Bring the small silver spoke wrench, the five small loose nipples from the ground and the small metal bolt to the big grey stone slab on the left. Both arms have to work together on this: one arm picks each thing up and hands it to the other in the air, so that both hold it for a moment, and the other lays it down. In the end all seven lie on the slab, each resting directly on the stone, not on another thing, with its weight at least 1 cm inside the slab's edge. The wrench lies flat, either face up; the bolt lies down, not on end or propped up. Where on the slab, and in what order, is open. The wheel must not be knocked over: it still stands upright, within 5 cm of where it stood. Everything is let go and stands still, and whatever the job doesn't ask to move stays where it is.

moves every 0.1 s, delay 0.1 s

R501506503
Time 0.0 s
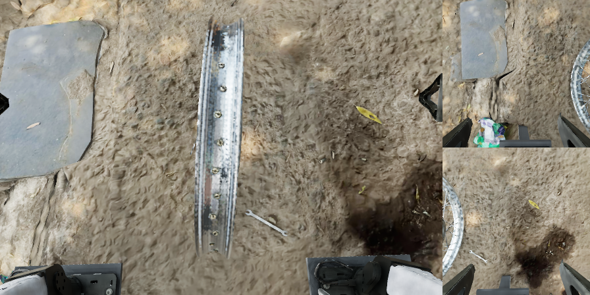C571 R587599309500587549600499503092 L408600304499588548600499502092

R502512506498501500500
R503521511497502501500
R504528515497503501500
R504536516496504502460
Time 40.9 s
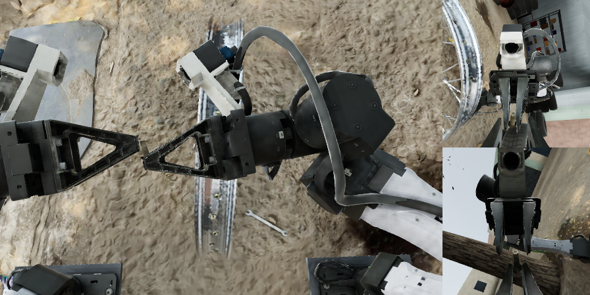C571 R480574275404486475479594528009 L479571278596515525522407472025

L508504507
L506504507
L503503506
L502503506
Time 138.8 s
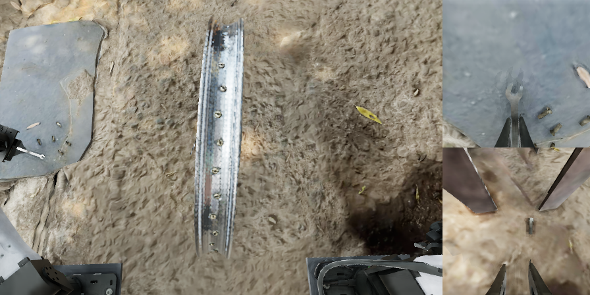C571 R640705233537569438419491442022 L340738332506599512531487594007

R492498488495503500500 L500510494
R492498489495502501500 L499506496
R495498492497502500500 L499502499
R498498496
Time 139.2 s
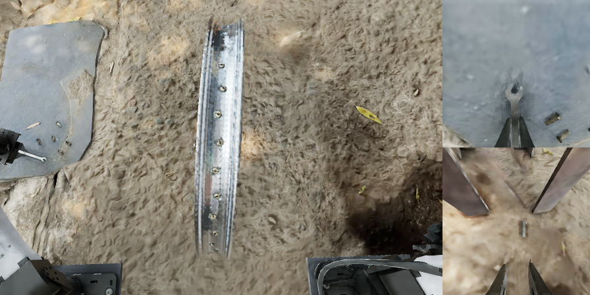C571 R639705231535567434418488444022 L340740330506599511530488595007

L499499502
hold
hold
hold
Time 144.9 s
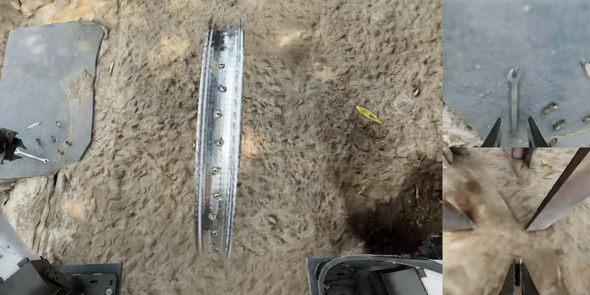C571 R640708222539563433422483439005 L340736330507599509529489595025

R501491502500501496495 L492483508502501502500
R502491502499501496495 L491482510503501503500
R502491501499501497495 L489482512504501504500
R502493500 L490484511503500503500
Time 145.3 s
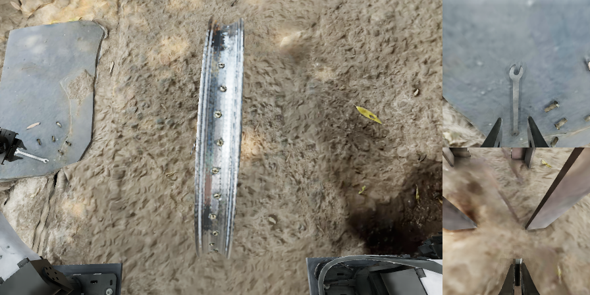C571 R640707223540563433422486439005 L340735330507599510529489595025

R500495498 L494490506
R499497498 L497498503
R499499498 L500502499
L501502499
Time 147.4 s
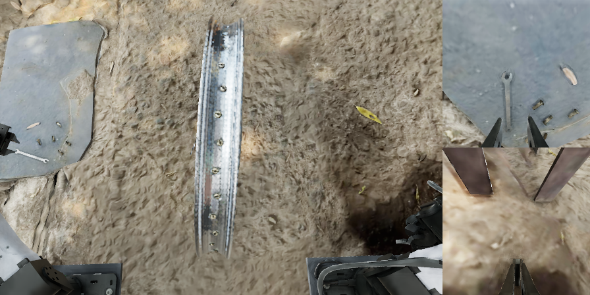C571 R633710238541562433424483438005 L338731333504599512529487595025

R497511506502504495495 L503504498
R498510503501503496495 L503504497
R499508500501503498495 L502504498
R500506500 L501502498
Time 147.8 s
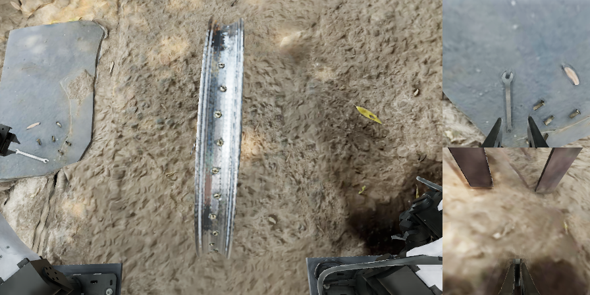C571 R633712239541561432422485439005 L338732332505599512529487595025

R501504501501501499525
R500504500500501499525
R500504500500501499517
R500504500
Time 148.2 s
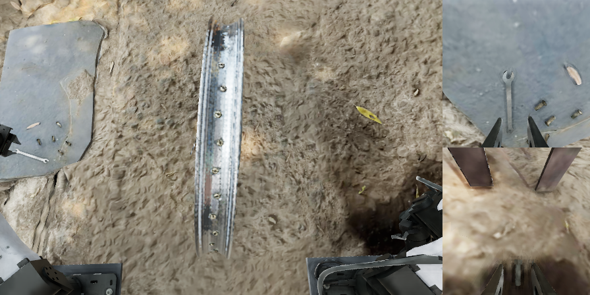C571 R633712239541561432422486440029 L338732332505599511529488595025

R500504500
R500502500
R499498500503501502500
R499493502507501505500
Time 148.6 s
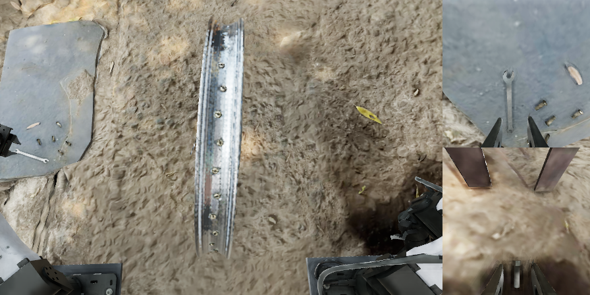C571 R633712239541561432421486440029 L338732332505599511529488595025

R498492502512501508500
R500492504517501511500
R497496502519501515500
R495499504521500517500
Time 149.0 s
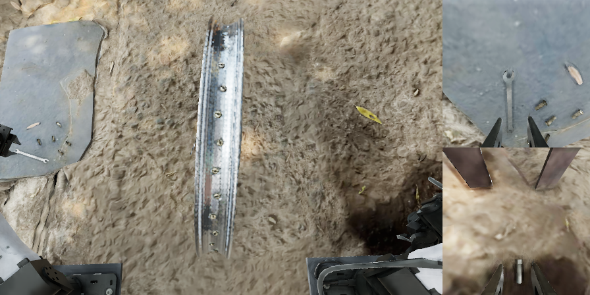C571 R633710239535571439420489441029 L338732332505599511529488595025

R495501506523499517500
R493502507524498518500
R492503507524498518500
R491503509525497518500
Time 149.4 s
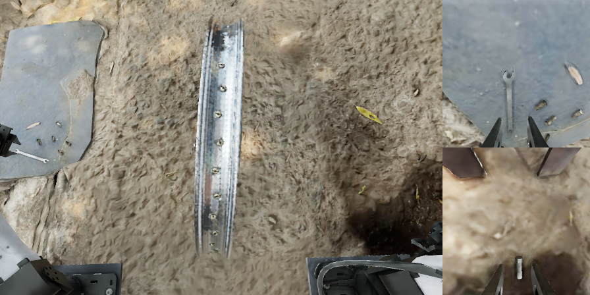C571 R632710238519588456419489443029 L338732332505599511529488595025

R493504510526497517500
R498503513527497515500
R503503515527497512500
R506502516526497510500
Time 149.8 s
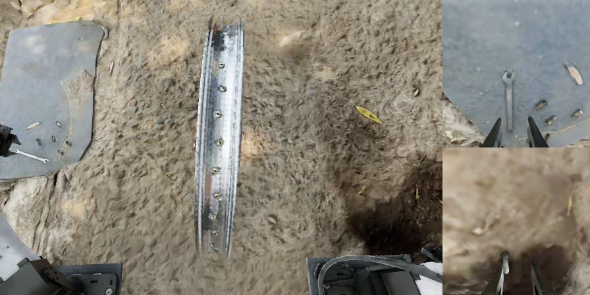C571 R629712238503596474419487443029 L338732332505599511529488595025

R506501514523497508500
R505502513520497507500
R503502511514497504500
R500501509510497503500
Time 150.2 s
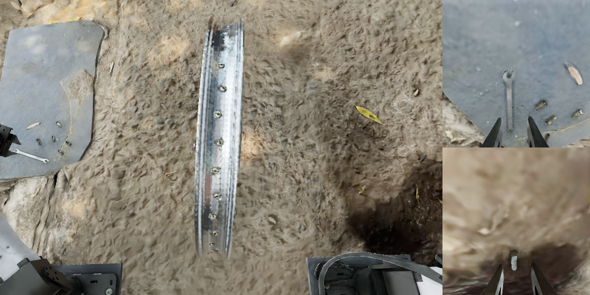C571 R631713240495599490420491441029 L338732332505599511529488595025

R499500507507498502500
R500500505506499501500
R501500504505499501500
R500500504505499501500
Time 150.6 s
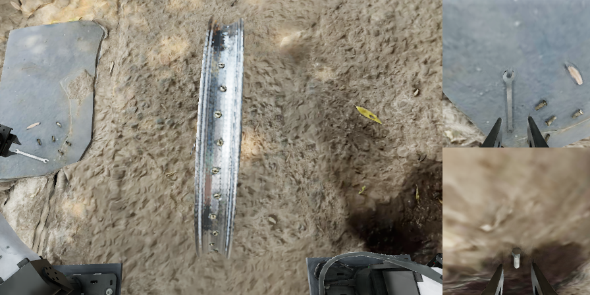C571 R631713241495600493421491440029 L338732332505599511529488595025

R500500503504499500500
R500500503
R500499501
R500499501
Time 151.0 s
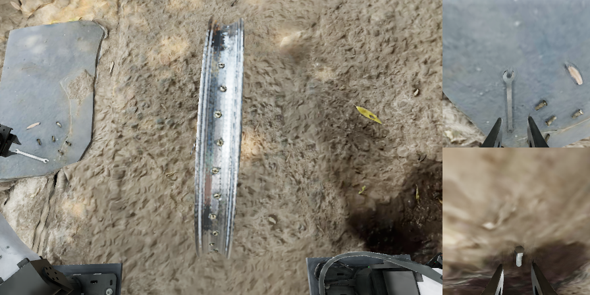C571 R631713242494600496421493439029 L338732332505599511529488595025

R500499500
hold
R500499497
R500499494
R500499494
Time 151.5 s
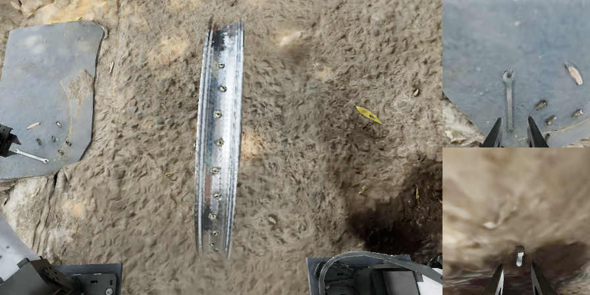C571 R631713241494600497421493439029 L338732332505599511529488595025

R500499497
hold
hold
hold
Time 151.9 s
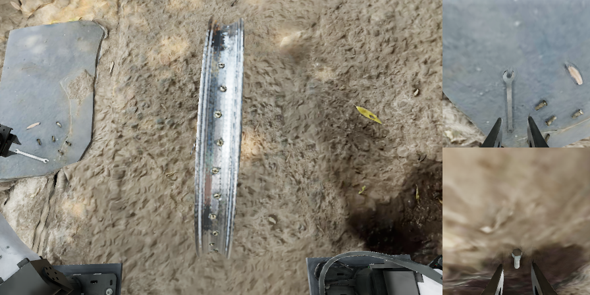C571 R631713241494600497421494439029 L338732332505599511529488595025

hold
R500502499
R500506499
R499507499
R497508499
R496506499
R497504499
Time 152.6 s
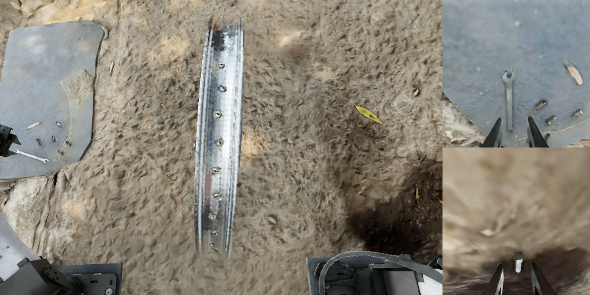C571 R631714241495600497421494439029 L338732332505599511529488595025

R497503499499500501471
R497504499499500501471
R497504499499500501491
R497503499499500501495
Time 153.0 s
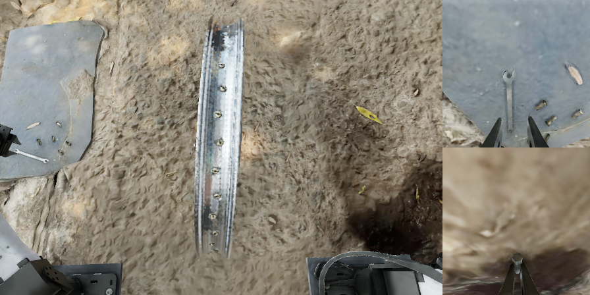C571 R631714241495600497421494439006 L338732332505599511529488595025

R495494505500499502495
R492485510501498502495
R489475518504495502495
R492466527508493500495
R493464531510492500495
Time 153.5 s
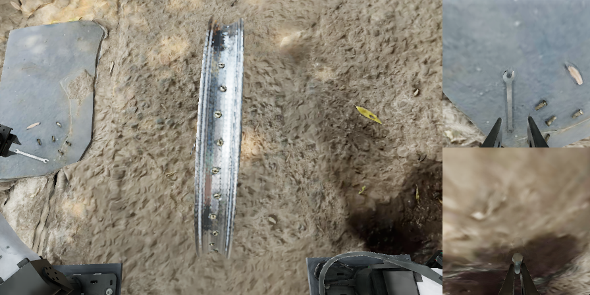C571 R627707245490600499425492434006 L338732332505599511529488595025

R488466533512491501495
R485467535514490502495
R482467535515488503495
R481468536516488502495
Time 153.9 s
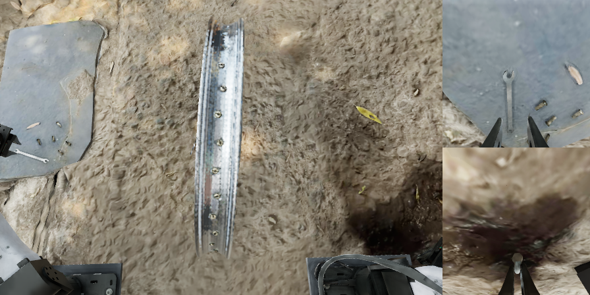C571 R623698253486599507431496428006 L338732332505599511529488595025

R480468536516487502495
R479468535516487502495
R477468533516487503495 L505494500500502499500
R476468533516487503495 L510489499501503497500
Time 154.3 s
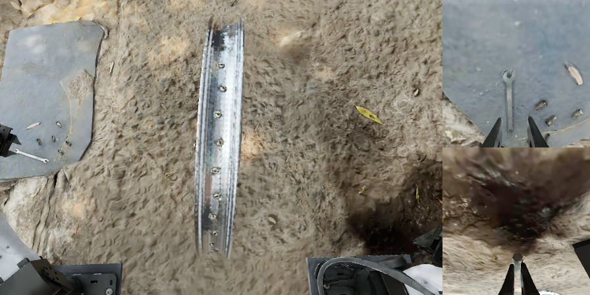C571 R617689262481597518441503419006 L339733331506599511529488595025

R476468532516488502495 L512482500502504496500
R472462536519486502495 L517461504505507495500
R466457538521484503495 L524443508507510492500
R462453539523482503495 L532432509509512490500
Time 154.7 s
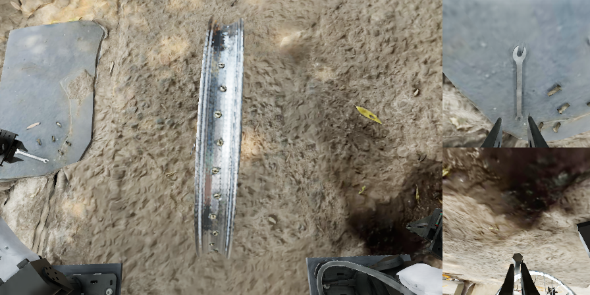C571 R606677271472591529455514412006 L348726325516598507534488593025

R460451539524482503495 L538431510511512489500
R459450538524482503495 L544434507512512488500
R458448537525482503495 L547437503512512487500
R457446535525482503495 L548438501513511486500
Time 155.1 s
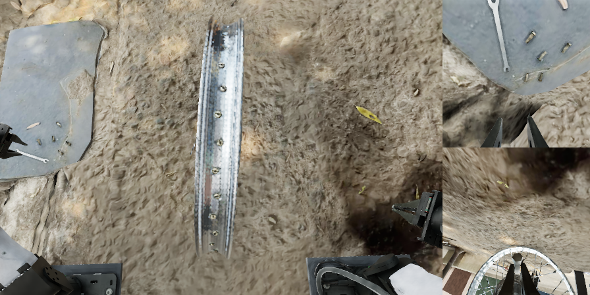C571 R591664280461583539473530409006 L361707323530595510541477588025

R456444533525482503495 L548438501514511487500
R453443529524482503495 L547438501515510487500
R451443525523482504495 L548438500515509487500
R449443520522483505495 L549438499516509488500
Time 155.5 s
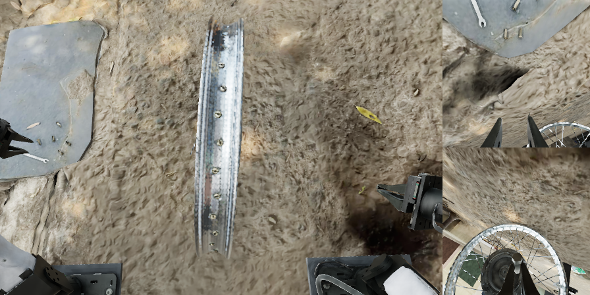C571 R579652287453575546491548413006 L374692320542589515545465582025

R447443516520483507495 L550439498516508488500
R446442511519483508495 L550439497517508488500
R446441507517483509495 L550439496517507488500
R447441505518483509495 L550440495518507488500
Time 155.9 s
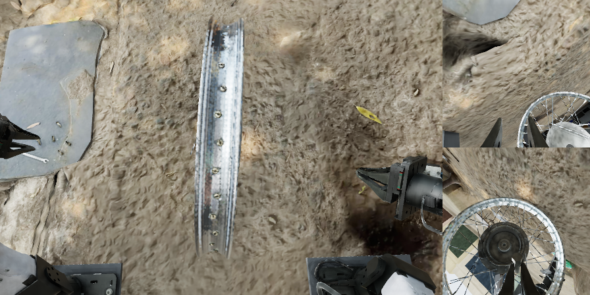C571 R562637291441565548508564423006 L389674316554582521546451574025

R447440502517483510495 L551440495518506488500
R447441496515483512495 L551441494519506488500
R448440493514483513495 L552441493519506488500
R450441489513483514495 L552441492520506488500
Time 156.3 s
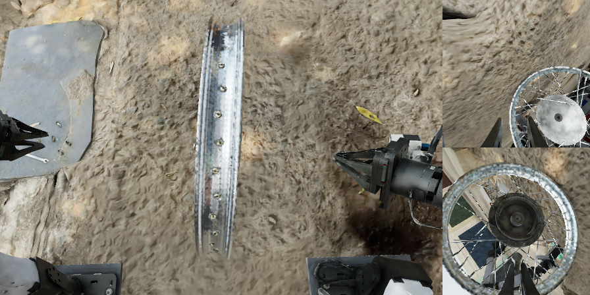C571 R546622293427551546518579441006 L405657312563572529545436563025

R451440486512482514495 L552441492520506488500
R454442483512482515495 L551440491520506488500
R455442481512482515495 L551440490520506488500
R458446479510481514495 L551440490520507489500
